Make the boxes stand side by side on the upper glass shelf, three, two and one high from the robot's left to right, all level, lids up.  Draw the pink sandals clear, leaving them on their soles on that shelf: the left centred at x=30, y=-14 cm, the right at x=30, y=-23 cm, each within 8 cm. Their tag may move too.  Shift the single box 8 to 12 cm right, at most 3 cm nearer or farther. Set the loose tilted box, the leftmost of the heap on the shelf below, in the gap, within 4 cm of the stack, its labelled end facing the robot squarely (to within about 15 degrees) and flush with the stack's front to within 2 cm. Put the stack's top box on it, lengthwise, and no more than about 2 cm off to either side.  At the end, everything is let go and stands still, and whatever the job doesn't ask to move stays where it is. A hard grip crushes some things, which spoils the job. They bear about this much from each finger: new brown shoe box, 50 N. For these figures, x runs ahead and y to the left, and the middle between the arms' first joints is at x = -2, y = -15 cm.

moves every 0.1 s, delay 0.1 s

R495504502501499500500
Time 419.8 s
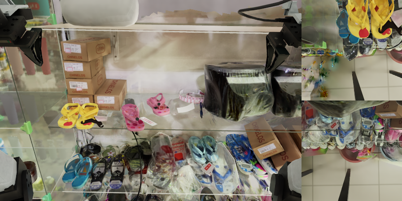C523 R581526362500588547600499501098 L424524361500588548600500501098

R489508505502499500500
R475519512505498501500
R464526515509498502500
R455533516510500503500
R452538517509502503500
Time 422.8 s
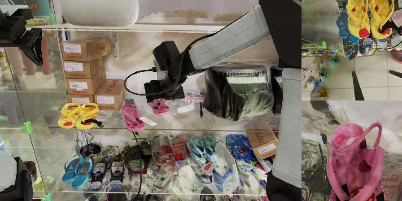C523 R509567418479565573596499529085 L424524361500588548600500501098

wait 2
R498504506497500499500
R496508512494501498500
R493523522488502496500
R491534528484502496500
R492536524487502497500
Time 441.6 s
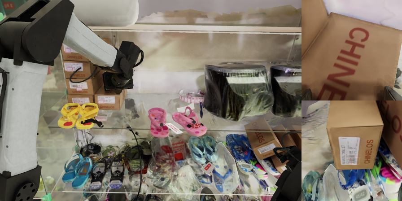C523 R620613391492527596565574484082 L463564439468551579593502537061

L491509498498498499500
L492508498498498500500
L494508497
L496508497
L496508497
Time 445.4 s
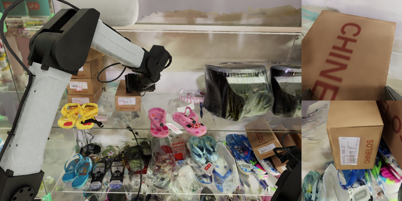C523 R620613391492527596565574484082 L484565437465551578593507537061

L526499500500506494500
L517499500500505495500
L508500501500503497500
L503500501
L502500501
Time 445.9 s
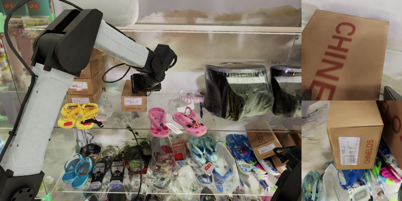C523 R620613391492527596565574484082 L490565437471552580594503533061

hold
hold
hold
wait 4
R498502505 L502499499
R497505511 L504498499
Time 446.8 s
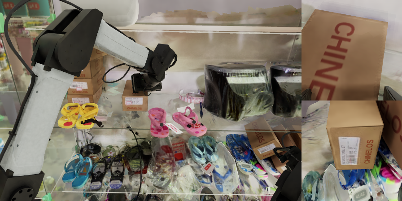C523 R620612391492527596565574485082 L491565437472552581595502532061

R495512525501500500500 L504493499
R494518536 L503488500
R497520540499502503500 L501484500
R501517539498504504500 L499480501502498501500
R507509531499505503500 L497474502508499503500
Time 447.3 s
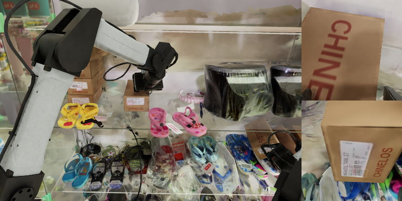C523 R616617404488525596568572490082 L493565436476556579596502528061

R508507523498505503500 L496469504514500504500
R507506511498505503500 L493465503519503507500
R506505505498504503500 L486461499520504511500
R502502504498503503500 L483458496518503512500
R500499506498503502500 L481456496516501513500
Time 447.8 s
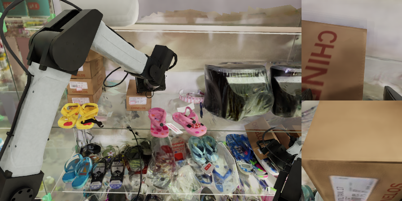C523 R616619411488525596568573490082 L497563438486543589598495518061

R500499511498503502500 L481458497513498510500
R503499515499503502500 L481461497509495508500
R506497513500504501493 L480464497507493506500
R507496510500504501493 L480463498508492504500
R507497506500503500486 L480463498508491503500
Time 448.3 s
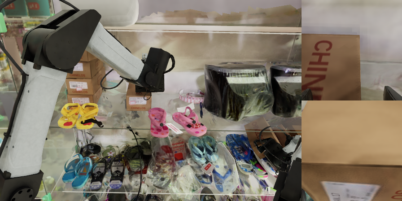C523 R615619414489526596567573488077 L498562438490537593599501510061

R506497504500503501486 L480463498508491502500
R505496504500502501486 L481466499508491501500
R505496504501502501486 L483475499506491501500
R504496504501501500488 L487489500503493502500
R504497503501501500490 L491497500501495502500
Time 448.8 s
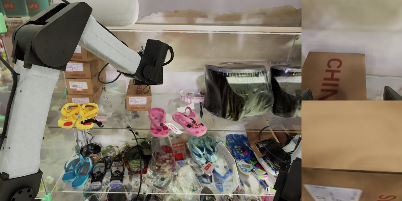C523 R616620415490526596566574487060 L495553437487531594599501513061

R503497502500501500493 L494499500501496501500
R502497501500501500493 L497500501
R502497500 L499500501
R502497500
R502497500
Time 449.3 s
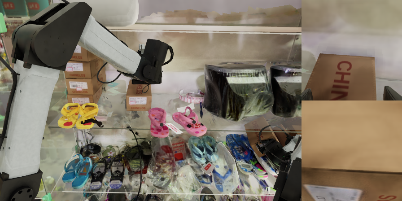C523 R616620415490526596566574487059 L493552437482529594598502518061

R502497500 L501501501
R501497500
R501498500
R501498500
hold
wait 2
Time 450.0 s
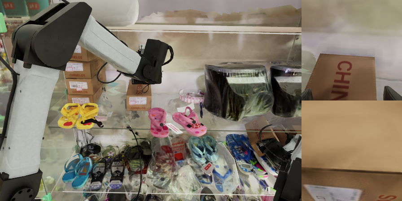C523 R616619415491526596566574486059 L493552437482529594598502518061

hold
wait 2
R494496492501495503490 L501500495501503500500
R489492485502491507490 L500499489502504500500
R488488471502489513490 L496499469503509502500
R490484459502488517490 L493496452504513505500
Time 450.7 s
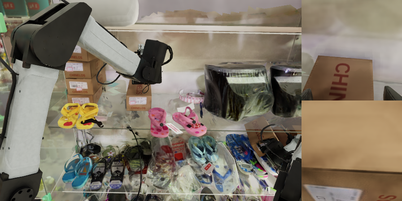C523 R615618413488526596563576487059 L493552436484527595599499516061

R490480450502488521490 L483488440505516513500
R488478447501489525490 L478486435505517521500
R484478444499492527490 L468491440501515532500
R482477443497495528490 L462496447499512539500
R482477450495498524490 L460496454499511543500
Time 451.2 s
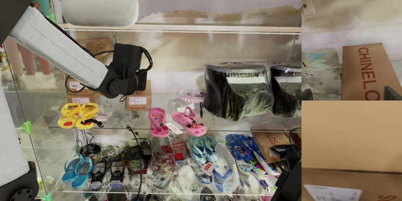C523 R614610393476521595539591489059 L481546414496518598599514502061

R484478458495500518490 L457497457499510544500
R485481467495501511490 L455497463500509545493
R487484472495502506490 L457496466501510546493
R487486474494502503490 L460495470502511546490
R486487475493502502490 L463495473502512546493
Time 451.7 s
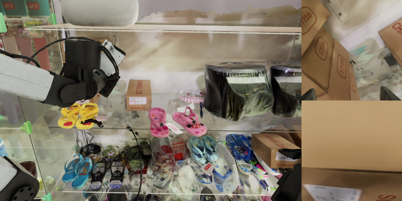C523 R606602377472527592507596474059 L461539398497511599581559495053

R486487476491502500490 L467493477503513546488
R484485477490502501490 L471493480503515546491
R482482477487502502490 L475493483503517545487
R481481476484502504490 L480492485503519543491
R479479476481502504490 L487493488503521540488
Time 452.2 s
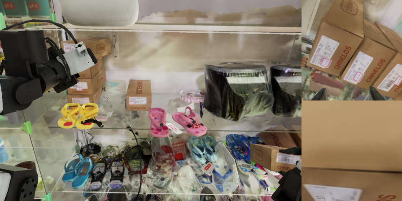C523 R598596366473545585494588452059 L440530389499502600541591498034

R480477477478502504490 L492489489504522537492
R481468478476502501490 L502487490504521529493
R482461479475503500490 L509487492504519523500
R478452481477503496490 L514494494502515515500
R475446482479503494490 L512499497501510509500
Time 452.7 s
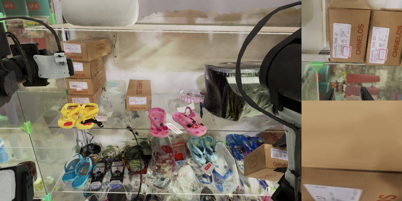C523 R584583354470570565488565425059 L431525386512500599505600500021

R470439484485501494490 L509501499500507505500
R467436485489501495490 L505501499500504503500
R468435488497501498490 L503502500499502502500
R470433490503503499490 L502501500
R476439495508504501490 L501501500
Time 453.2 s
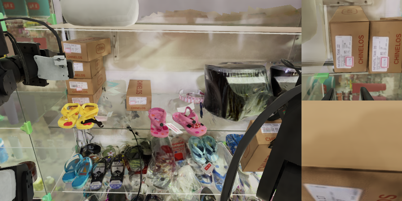C523 R568558346475582552501553415059 L434525386519500598500600500021

R479445497510504503490
R483460499507505506490
R486468502506504506490
R487474505505503506490
R488476506505503506490
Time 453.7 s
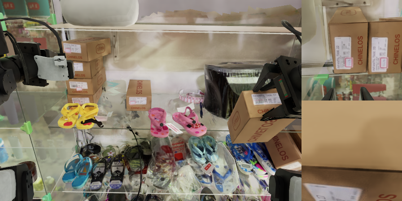C523 R558540344472574562508566425059 L434525385519500598499600500021

R485472510507501508490
R482466514510500509490
R473457524517498511490
R466450532522498513490
R456463540522500511490
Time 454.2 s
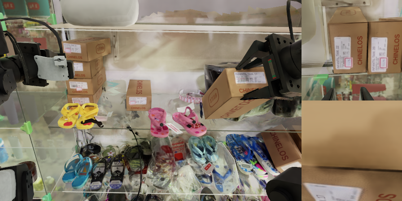C523 R545527348453555568509580441059 L434525386519500598499600500021

R447484543519500507490
R443510546514503500490
R444523547513506496490
R449526545513508495490
R453526542514508494490
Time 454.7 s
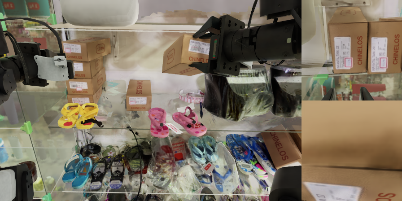C523 R522517365443521580492595470059 L434525386519500598499600500021

R456528539514509492490
R456529537514509491490
R456534535513508490490
R455538534512508488490
R452545534510507486490
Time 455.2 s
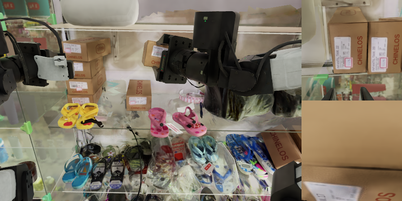C523 R503522382452501588486599491059 L434525386519500598499600500021

R448550536508506485490
R448550537505504485490
R448537537504502488490
R452518536504501493490
R454511535504500495490
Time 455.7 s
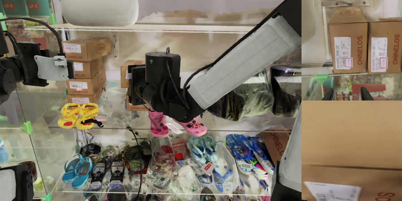C523 R484542396457502590499600498059 L434525386519500598499600500021

R458511535504500496490
R460513536503500496490
R461515535503500497490
R460514535503499497490
R466513530503499497490
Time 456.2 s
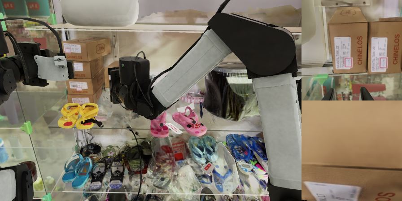C523 R468546409459500591501600500059 L434525386519500598499600500021

R472511526502499498490
R481508517502498497490
R487507511502498497490
R491507507501498497490
R492508507501498496490
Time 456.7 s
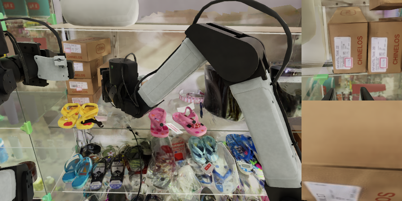C523 R462548415460499592499600501059 L434525386519500598499600500021

R492508507501498496490
R492508507501498496490
R494508505501499497490
R496506503
R497502501
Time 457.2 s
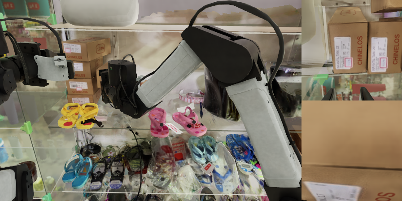C523 R461550416459500591502600501059 L434525386519500598499600500021

R499498501
R500497500
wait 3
R498504500499500500490
R495509501498500500490
R493517502496500500490
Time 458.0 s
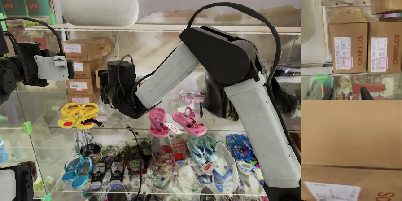C523 R460550417458499591503600502059 L434525386519500598499600500021

R493524503494500500490
R495528504492500501490
R497528504491501502490
R498526506492501503490
R500524507493501503490
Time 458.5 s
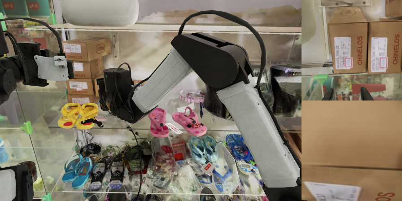C523 R458559418459507591505600495059 L434525386519500598499600500021

R501522508494502502490
R501520507495502501490
R500513504497501502490
R500507502498501502490
R500504502
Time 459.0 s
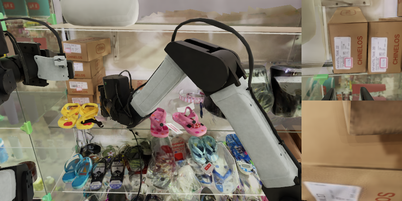C523 R458566420459511591505599490059 L434525386519500598499600500021

R500502502
R500502501
R501502501
hold
R501502501
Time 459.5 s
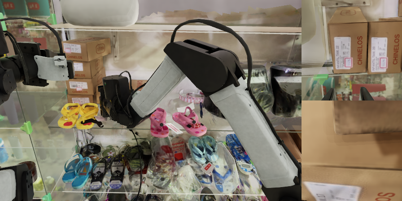C523 R457567420459511591504599489059 L434525386519501598499600500021

hold
R501502500
R501502501
R501502500
R501502500
R501502501495501497508
R500503501492502495500
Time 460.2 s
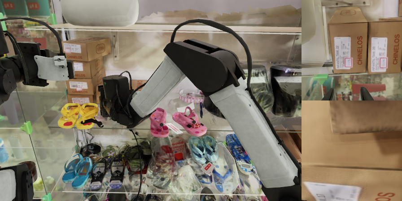C523 R457567420459511591503599489059 L434525386519501598499600500021

R501502502486503492527
R506503503481505489527
R509499503480506490526
R508503495479504491513
R508496487483502494506
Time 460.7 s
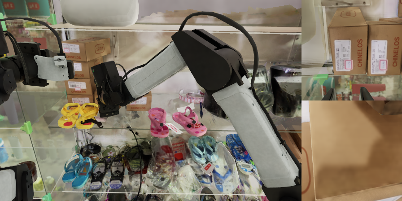C523 R457569421467539586517592465094 L434525386519501598499600500021

R507492482487501497500
R514480470493499500500 L496499506502499500500
R520467460497498502500 L492499512503497500500
R537460451500498502500 L482498527506491499493
R546458444502498502500 L473500539507486499493
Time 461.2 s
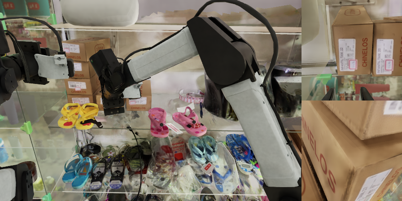C523 R464566415473552581520585451097 L433523388519496598498600504020

R555466445503498502500 L464504551507481497489
R560473449504498501500 L460507556507478496491
R566482454504496501500 L467503551506482497494
R568487458505494500500 L474500545504486498500
R570493462506491500500 L486493533503491499500
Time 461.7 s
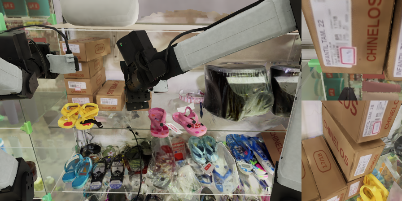C523 R486551395468547582516588456097 L422526411500487599499599513000

R571499467506489499500 L494492526503494499500
R572505469506488498500 L505491512503496500500
R569506468506486498500 L512492501502497500500
R562507468506485498500 L517491494502498501500
R555510467505484497500 L517490490502498501500
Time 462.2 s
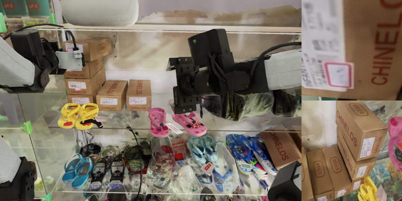C523 R519545385461536585512593466097 L423525420496487599500599513000

R536514472503484496500 L513490477502497501507
R518516476502484496500 L509494466501495502507
R501518482500486496500 L519502465499491502526
R494521485498488496500 L531508471496487501523
R493520488497491496500 L537515479493483501537
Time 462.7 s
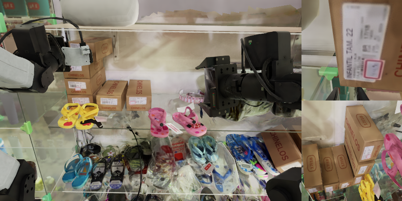C523 R534542378454529584513596474097 L434520411495485599501599515021

R496519491497494496500 L531517481492477501527
R498519492498496496500 L527517481491474501539
R499518493498496496500 L525515482491472501527
R499514494498497497500 L513508485494474501522
R499508497 L503502487496477501511
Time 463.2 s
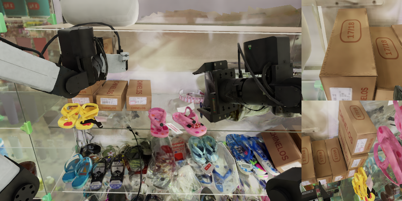C523 R533546376450532580516595473097 L457526405482496598499600504080

R499503498 L492500490498482501505
R500502499 L490498493499488501500
L491498495500492501500
L495497497500496501500
L497498498
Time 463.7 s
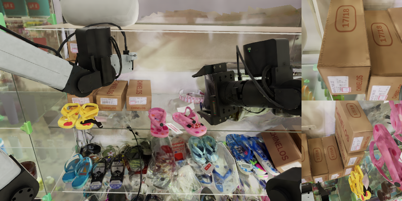C523 R533547376449533580518595473097 L457527403466498594498600502088

L498497498
L499498499
L500498499
L500498499
hold
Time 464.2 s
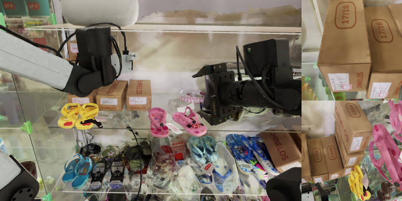C523 R533547376449533580518594473097 L457527402465498594497600501088

hold
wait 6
L498498505
L496498511
L494498521
L491502530
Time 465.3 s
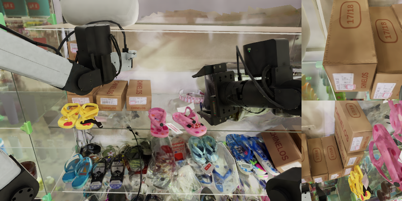C523 R533547376449533580518594472097 L456525403464497593498600503088

L492506532
L494506529
L496505525
L497505522
L499506515
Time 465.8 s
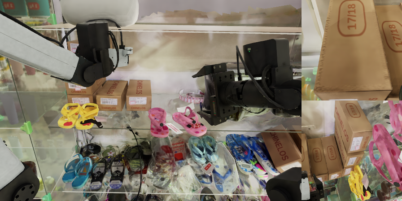C523 R533547376449533580518594472097 L452525413463497593497600502088

L500506510
L500505507500502499493
L500505506500501499493
L499506506499501499486
L499507506499501499486
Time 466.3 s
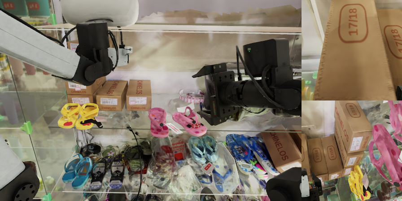C523 R533547376449533580518594472097 L452525415464497593497600502079

L499505505499501499486
L500503503500500499486
L500501501500500499486
L500500500500500500489
L500499500500500500492
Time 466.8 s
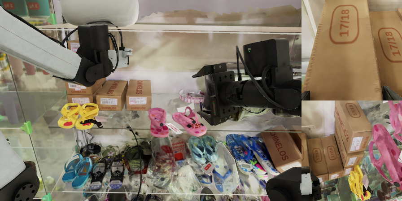C523 R533547376449533580518594472097 L452526416465498594497600501058

L500499500500500500493
L500499500500500500493
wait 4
L498493497500497500490
L495486493500495500490
L506485490502493500490
L517485486503492499490
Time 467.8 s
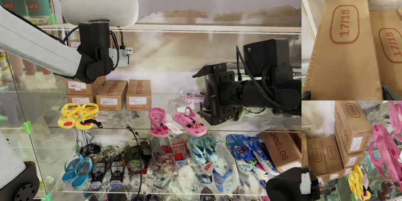C523 R533547376449533580518594472097 L452525417464499593497600499057

L531489488502491499490
L539495493501490500490
L543502497500490501490
L544504498499490501490
L536508497499491500490
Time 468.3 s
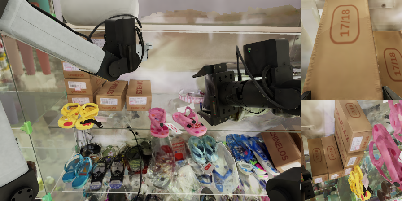C523 R533547376449533580518594472097 L469522416459497591499600503057

L528510497500493499490
L511526496498494499490
L500540497497495500490
L494553497495496501490
L493566497492497503490
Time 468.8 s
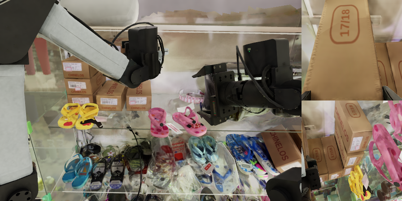C523 R533547376449533580518594472097 L479529417455498589501600503057

L491567501491497504490
L487559504492496503490
L484542506495495501490
L485531507496496501490
L487524505496497502490
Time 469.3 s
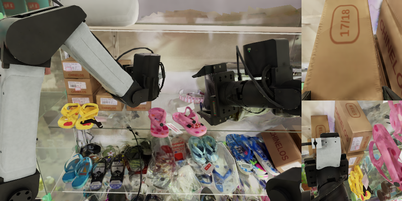C523 R533547376449533580518594472097 L477548419452504588498600495057

L490518502497498502490
L492514500497498502490
L493513500497499503490
L493512499497499503490
L493513499496499503490
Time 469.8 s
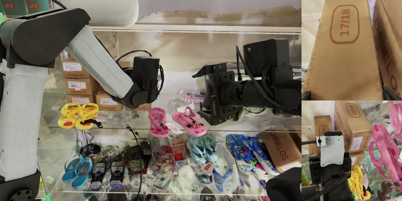C523 R533547376449533580518594472097 L476550420451505587499600494057

L493512499496499503490
L493511499497499503490
L495509499497499503490
L497506500498499502490
hold
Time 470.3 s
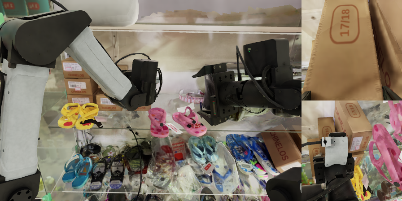C523 R533547376449533580518594472097 L474552420450506587498600492057

hold
hold
L500500500497502499504
L500499501494504497500
L500492503492507492514
L500492505490510488510
